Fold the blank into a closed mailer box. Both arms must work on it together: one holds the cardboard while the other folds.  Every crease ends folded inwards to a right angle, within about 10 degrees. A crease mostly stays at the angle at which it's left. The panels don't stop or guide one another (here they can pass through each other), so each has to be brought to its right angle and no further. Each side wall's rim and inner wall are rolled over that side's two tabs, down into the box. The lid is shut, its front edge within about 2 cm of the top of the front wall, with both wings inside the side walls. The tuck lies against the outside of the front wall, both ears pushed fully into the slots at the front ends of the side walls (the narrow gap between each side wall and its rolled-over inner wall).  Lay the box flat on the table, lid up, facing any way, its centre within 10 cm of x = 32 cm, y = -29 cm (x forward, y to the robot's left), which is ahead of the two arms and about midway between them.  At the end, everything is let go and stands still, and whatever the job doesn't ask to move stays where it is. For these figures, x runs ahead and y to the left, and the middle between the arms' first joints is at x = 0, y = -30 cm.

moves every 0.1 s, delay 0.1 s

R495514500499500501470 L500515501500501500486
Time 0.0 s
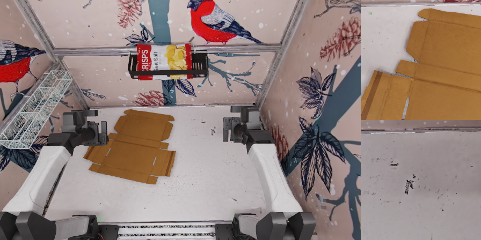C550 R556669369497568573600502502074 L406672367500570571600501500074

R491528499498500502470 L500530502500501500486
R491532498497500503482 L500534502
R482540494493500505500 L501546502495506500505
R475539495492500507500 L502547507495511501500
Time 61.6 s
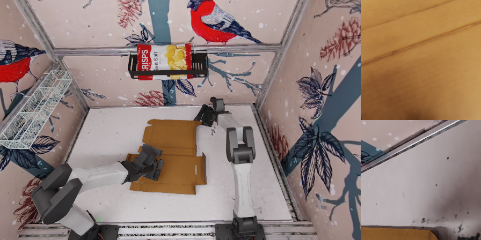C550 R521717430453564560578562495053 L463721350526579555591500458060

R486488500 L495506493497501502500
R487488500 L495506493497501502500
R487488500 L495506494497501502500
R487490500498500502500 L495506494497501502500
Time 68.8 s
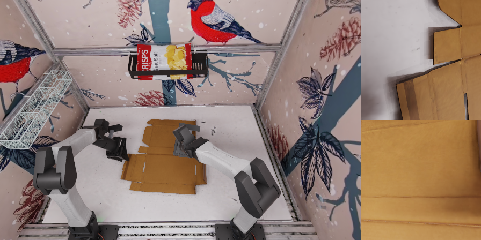C550 R495700364480578560597524500041 L425713363549586513587453483044

R519524469499508485500 L501495501490500487500
R521527473499508485500 L503495503490500488500
R521531479499506482500 L502497503489499487500
R522534489499506480500 L502496501488499487500
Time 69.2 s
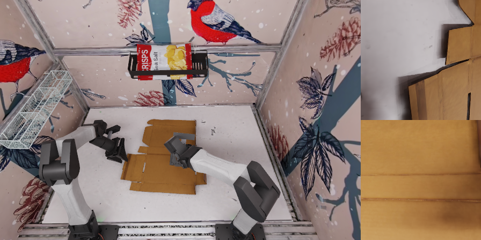C550 R494704355488579560599515500041 L424716362556583504583444491044

R524536494499506482500 L502495503492499489500
R523532495499506486500 L502495503497500492500
R521522496500505491500 L502493503500501495500
R518519498501504494500 L502493504502501496500
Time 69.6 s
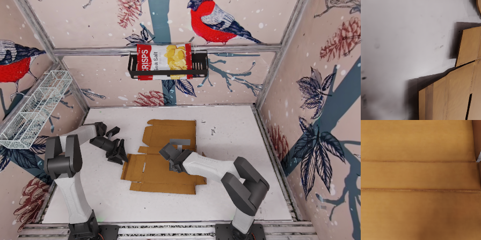C550 R495713354499580559600503497041 L424718362562578498578438499044

R515518498501503496500 L501495504502501497500
R512517499501503497500 L501496504502501497500
R511514500501503497500 L501497504502501497500
R510511501502503498500 L501498504502501497500
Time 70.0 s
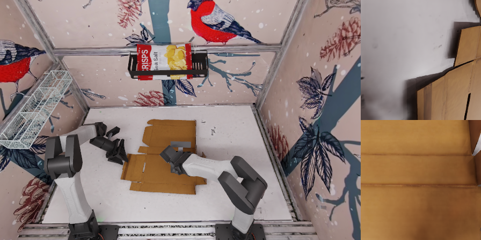C550 R497717353502581559600500497041 L424718362562578498578437499044

R510510500502503498500 L501498504501501497500
R511510499501503497500 L501497503501501497500
R511511499501503497500 L501497503501501497500
R511514499501502497500 L501497503502501497500
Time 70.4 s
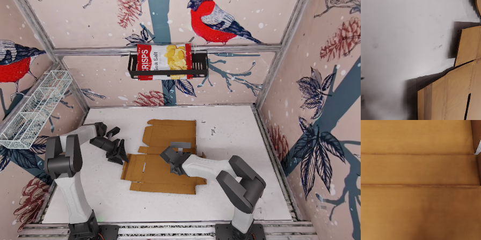C550 R497719353502581559600501496041 L424718362563578497578437499044

R511512499501502497500 L501497504502501497500
R512513498501502497500 L501498504502501498500
R511513499501502497500 L501498503
R511512499501502497500 L501498504
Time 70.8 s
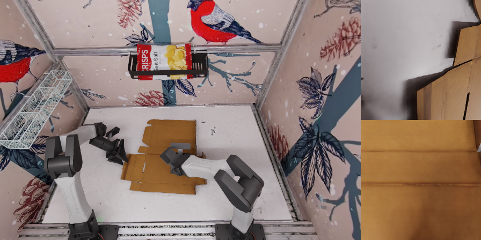C550 R497721353502581559600501496041 L424718362564577498577436498044

R512510499501502497500 L500498503
R512507498501502497500 L500498503
R512507498501502497500 L500498503
R512507498501502497500 L500498502
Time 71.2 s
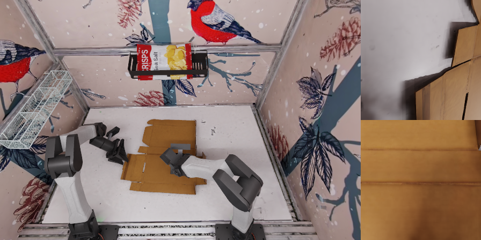C550 R497722353502580559600501496041 L424718362565576497576435498044

R512507499501502497500 L499498502
R512507498500502498500
R511507498500502498500
R511507498500502498500
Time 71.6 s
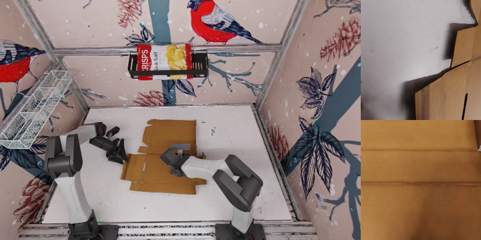C550 R497722353502580560600500496041 L424718363565576498576435497044

R511507497
R511507497500502498500
R510507497 L505499500
R511507497499502498500 L510500500
R511507498499502498500 L514500500
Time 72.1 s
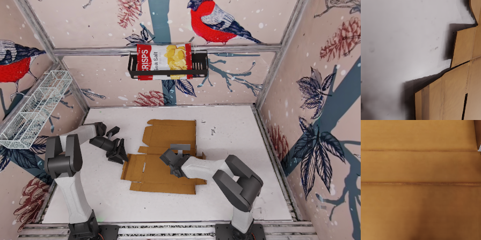C550 R497722353502580561600500496041 L424718363565576498576435497044

R511507498499502498500 L517500499
R510507497 L517497498499499494500
R510507497 L514493497499498488500
R510507497 L512490495498498483500
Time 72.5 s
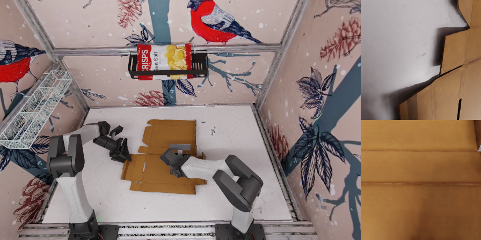C550 R497722353502580561600500496041 L429718364566575498575434495044

R510507497 L513490494497499479500
R510507497 L511491493496499478500
R510507497 L511493493496500479500
R510507497499502498500 L509493493496500483486
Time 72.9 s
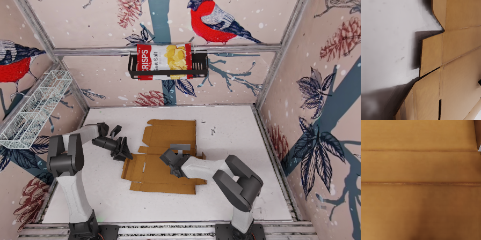C550 R497722353502580561600500496041 L432715364577563499563423496044

R510507497 L508492495497500486486
R510507497499502498500 L506493496498500492488
R510507497 L504494497498500497500
R511507497499502498500 L505494496498500505494
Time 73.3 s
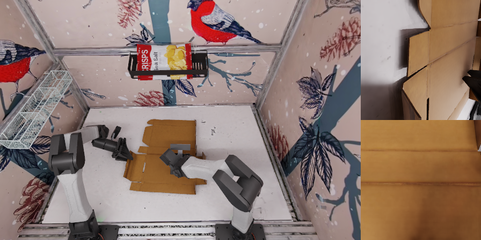C550 R497722353502580561600500496041 L434714363584555498555416497022

R510507497 L507492496498499511500
R510507497 L509498497500498514500
R510507497 L511503497502498515500
R510507497499502498500 L511510497503497515500
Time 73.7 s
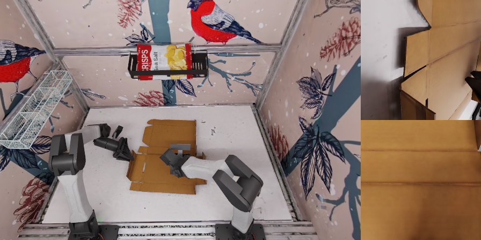C550 R497722353502580561600500496041 L435713363581559497559419498020

R510507497499502498500 L510517497502496514500
R510507497 L507514497501496510500
R511507497499502498500 L503517497502497516500
R511507497499502498500 L500519497502498522500
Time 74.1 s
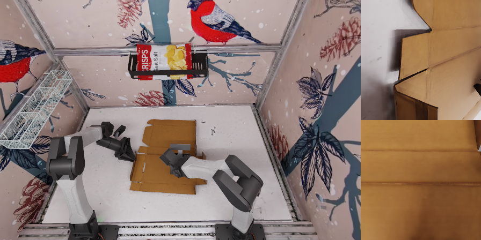C550 R497722353502580561600500496041 L438714363574567501567426498021

R510507497 L498519497503498528500
R510507497 L495518497503498532500
R510507497 L492516498504498533500
R510507497 L490515498503497534500
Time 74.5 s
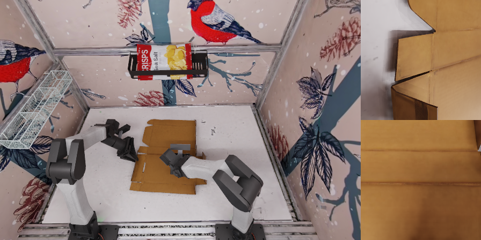C550 R497722353502580561600500496041 L440714363562578502578438496021

R511507497499502498500 L489513498503497535500
R510507497 L487512498503497535500
R510507497 L485510498504497536500
R510507497 L484508498504497535500
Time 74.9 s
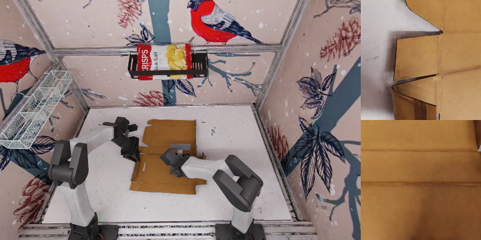C550 R497722353502580561600500496041 L442716363537593505593464494021

R510507497499502498500 L482506498504496536500
R510507497499502498500 L481504498504496536500
R510507497 L480503498503495536500
R510507497499502498500 L481503498502495535500
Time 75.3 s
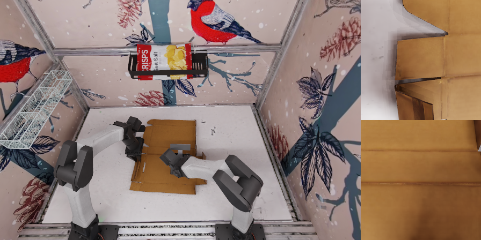C550 R497722353502579561600500496041 L442716363509599511599492491021

R511507497499502498500 L482503496502495535500
R510507497499502498500 L483502494502495534500
R510507497 L484500493502496534500
R510507497499502498500 L484499494503496534500
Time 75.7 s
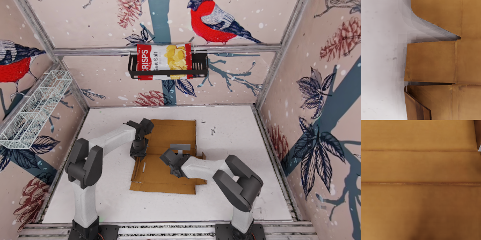C550 R497722353502579561600500496041 L441717364481597515597521491021

R511507497499502498500 L485497495503496534500
R510507497499502498500 L485496495504497534500
R510507497499502498500 L486495495504497533500
R510507497499502498500 L486494495504498533500
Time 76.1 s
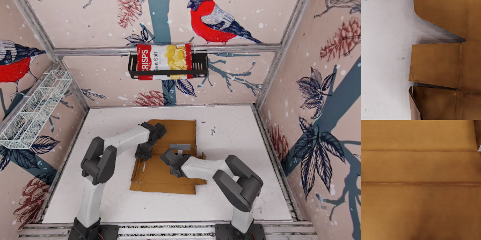C550 R497722353502579561600500496041 L441717364458589518590544493021

R510507497499502498500 L485494495503498526500
R511507497499502498500 L485494495502498518500
R510507497499502498500 L485493495501498511500
R510507497499502498500 L489493498501499508500
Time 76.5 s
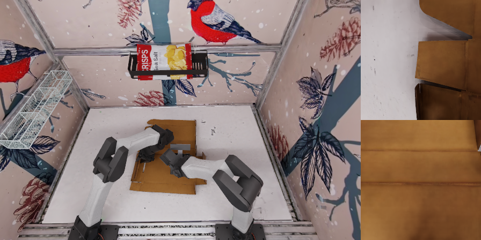C550 R497722353502579561600500496041 L440717363439577519577563494021

R510507497499502498500 L492496499501499506500
R511507497499502498500 L493497499501500505500
R510507497 L494499499501500504500
R510507497 L496500499
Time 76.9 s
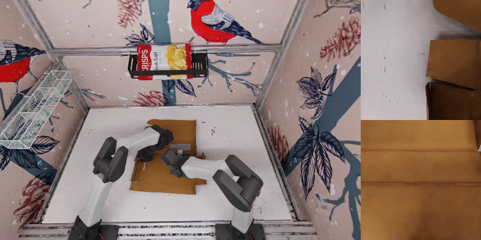C550 R497722353502579561600500496041 L439716363436574520575566496021

R510507497 L497502498
R510507497499502498500 L498502498
R510507497499502498500 L498503498
R511507497499502498500 L499503497
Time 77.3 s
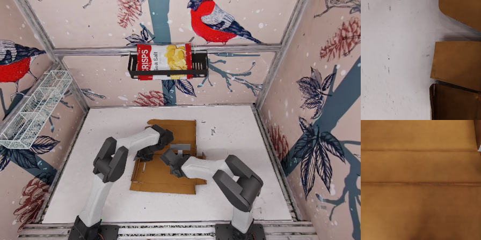C550 R497722353502579561600500496041 L438715363434573521574568497021

R511507497499502498500 L499502497
R510507497 L499502497
R510507497499502498500 L500502498
R510507497
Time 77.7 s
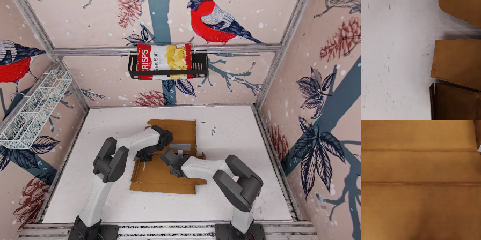C550 R497722353502579561600500496041 L438715363434572520573568496021

R510507497499502498500
R510507497
R510507497499502498500 L502500499499500499505
R510507497499502498500 L503500499499500498505
R510507497499502498500 L505498499499500495512
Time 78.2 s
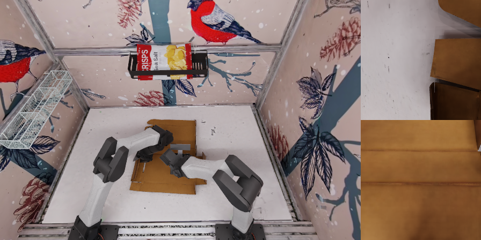C550 R497722353502579561600500496041 L438716363434572520573568496022

R511507497499502498500 L507497499499500492508
R511507497499502498500 L508495499499499488513
R510507497499502498500 L509492499499500484507
R510507497499502498500 L512487500502501480513
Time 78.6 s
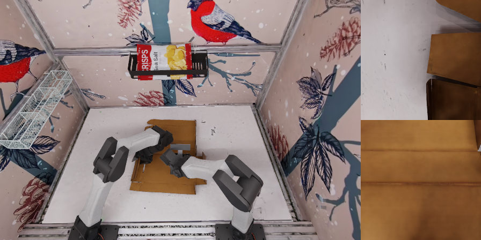C550 R497722353502579561600500496041 L438716362434573518574567495037

R510507497 L514481502504501476507
R510507497 L514477504506501473511
R510507497499502498500 L515477504507501472505
R510507497499502498500 L514478501507502471508
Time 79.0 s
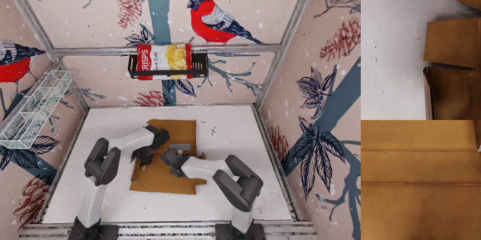C550 R497722353502579561600500496041 L439714359447583517583555493054

R511507497499502498500 L515479498506502469500
R510507497499502498500 L514478495506502467500
R510507497499502498500 L514476493507502465500
R510507497 L513476488507502465494
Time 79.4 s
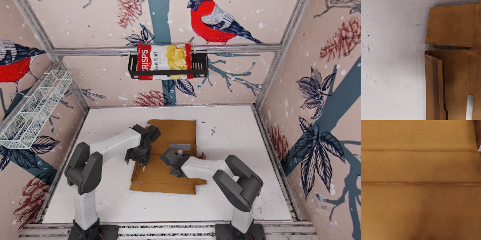C550 R497722353502579561600500496041 L438711354466593517594535495060

R510507497499502498500 L512476484506502464494
R510507497499502498500 L511480477506503465500
R510507497499502498500 L510484472505503467500
R511507497499502498500 L511486476506503472500
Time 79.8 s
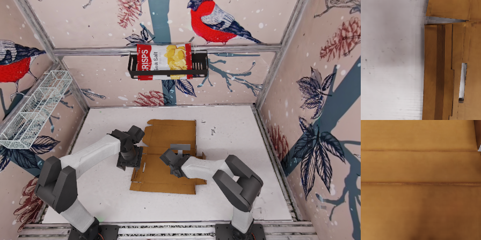C550 R497722353502579561600500496041 L436707344492598518600508498054

R511507497499502498500 L511491476506503472500
R511507497499502498500 L510496477507503472500
R510507497 L508497480506503475500
R510507497499502498500 L510500489507503473500
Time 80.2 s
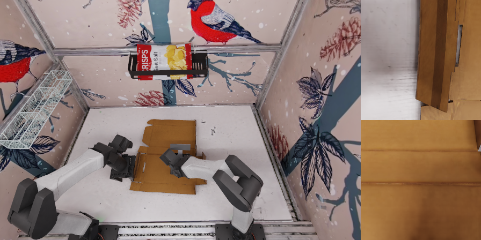C550 R497722353502579561600500496041 L435708332512598517599487500054

R510507497499502498500 L514503500508503470500
R510507497499502498500 L513501506509503475500
R510507497 L515499510509504474500
R511507497499502498500 L517496515512505471500
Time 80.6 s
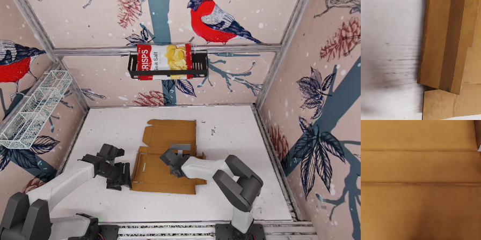C550 R497722353502579561600500496041 L434713326529595515595470505054

R510507497 L515497515512503468500
R511507497499502498500 L513497514511503468500
R510507497 L513492514512505475500
R510507497 L512492515512506483500
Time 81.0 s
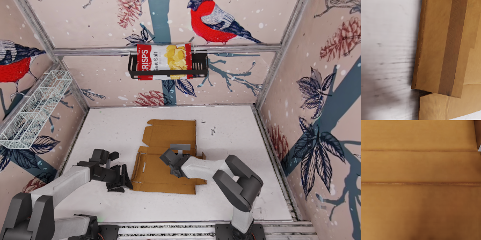C550 R497722353502579561600500496041 L436716326550585517585448507054

R510507497499502498500 L511493514512506489500
R510507497499502498500 L508496512510504493500
R510507497 L505498510508503495500
R510507497499502498500 L504498509507502496500
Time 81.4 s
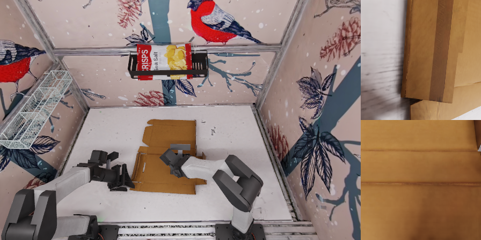C550 R497722353502579561600500496041 L438717328560578519579438503054

R511507497499502498500 L503498510507502496500
R511507497499502498500 L503498509507502496500
R510507497499502498500 L503498509507502496500
R510507497 L503498509507502497500
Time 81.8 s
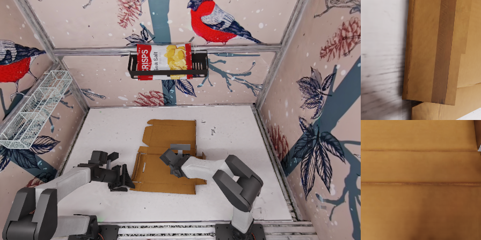C550 R497722353502579561600500496041 L438718328561577519578438503054

R510507497499502498500 L503498509508503497500
R510507497499502498500 L503498509508503497500
R510507497499502498500 L503498509508502497500
R510507497499502498500 L503498509508502497500
R511507497499502498500 L503498509508502497500
R511507497499502498500 L502498509508502497500
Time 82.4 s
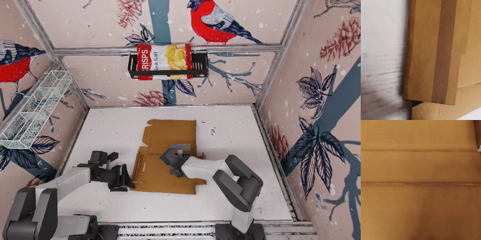C550 R497722353502579561600500496041 L438718328561577519578437503054

R510507497499502498500 L502498509508502498500
R510507497499502498500 L502494509508502498500
R510507497499502498500 L501490510508503498500
R511507497499502498500 L501490510508503498500
R510507497499502498500 L501491510508503498500
R510507497 L502492510507503498500
R510507497499502498500 L502493510507502498500
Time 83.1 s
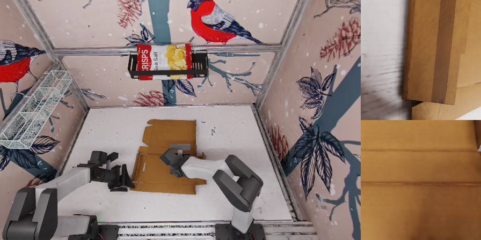C550 R497722353502579561600500496041 L438718328562576519577437503054

R511507497499502498500 L503494510507502498500
R511507497499502498500 L503495510507502498500
R510507497499502498500 L503496510507502498500
R510507497499502498500 L503497510507502498500
R510507497 L503497510507502498500
R510507497 L503497510507502498500
R510507497499502498500 L503497510507502498500
R510507497 L503497510507502498500
R511507497499502498500 L503497510507502498500
R511507497499502498500 L503497510507502498500
R510507497 L503497510507502498500
R510507497499502498500 L503497510507502498500
R510507497 L500492510507502498500
R510507497 L496488511507502498500
R510507497499502498500 L496488511507502498500
R510507497499502498500 L497488510507502498500
R511507497499502498500 L499488510507502498500
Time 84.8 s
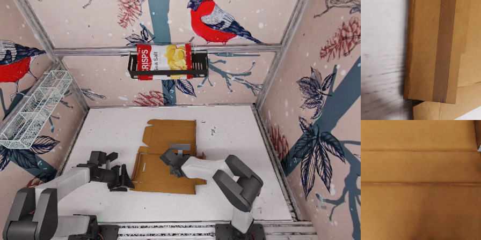C550 R497722353502579561600500496041 L437718328562576519577437502054

R511507497499502498500 L500488510506502498500
R510507497499502498500 L500488510506502498500
R510507497499502498500 L500488510506502498500
R510507497 L501489509506501498500
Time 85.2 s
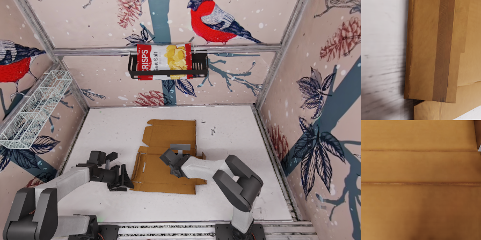C550 R497722353502579561600500496041 L437717328562576519577437501054

R511507497499502498500 L502491507505501498500
R510507497499502498500 L501494504503500499500
R510507497499502498500 L501495503
R510507497 L500497503
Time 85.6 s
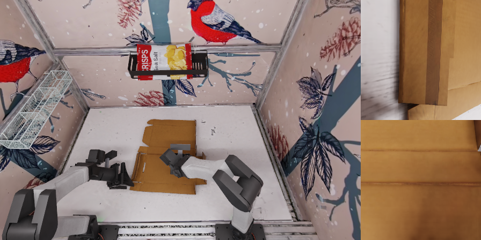C550 R497722353502579561600500496041 L437715330563574521576435498054

R510507497499502498500
R510507497
R510507497499502498500
R510507497499502498500
R511507497499502498500 L501502500
R511507497499502498500 L503504500
R511507497499502498500 L504506500
R510507497 L505507500
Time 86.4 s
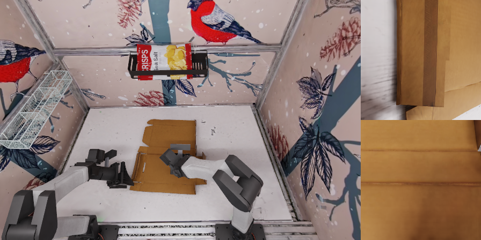C550 R497722353502579561600500496041 L437715330564574522576435497054

R510507497 L504508500
R510507497 L504509499
R510507497 L504510497
R510507497499502498500 L504511496
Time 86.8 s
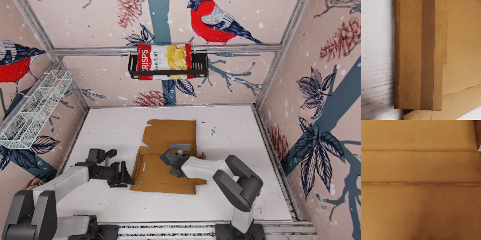C550 R497722353502579561600500496041 L438714331564573523576435496054

R510507497 L503512495
R510507497499502498500 L502512494
R510507497499502498500 L501512493
R510507497499502498500 L501512493497500501500
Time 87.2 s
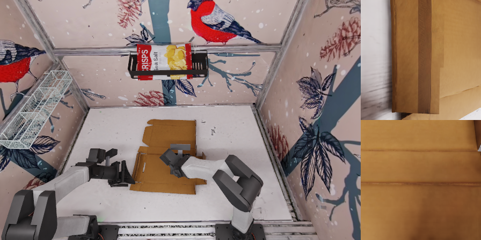C550 R497722353502579561600500496041 L438714332564573524576435495054

R510507497499502498500 L501512493497500501500
R510507497499502498500 L501511494497500501500
R511507497499502498500 L500507497
R511507497499502498500 L499504500
